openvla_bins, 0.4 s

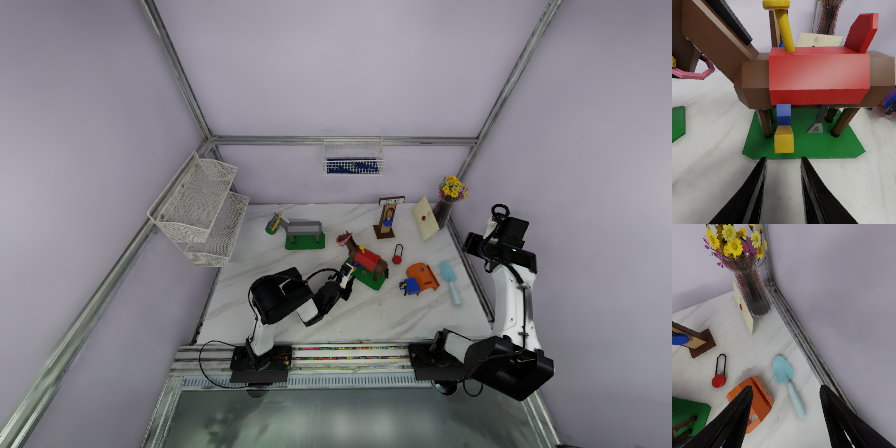R 493 75 758, 29 -4 96, 90 34 -26, 66. L 54 214 906, 54 -40 74, 81 47 -35, 34. Camera 892, 1 -63 -77

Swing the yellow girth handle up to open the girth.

128 128 128 128 128 128 180 134 121 132 136 133 124 93
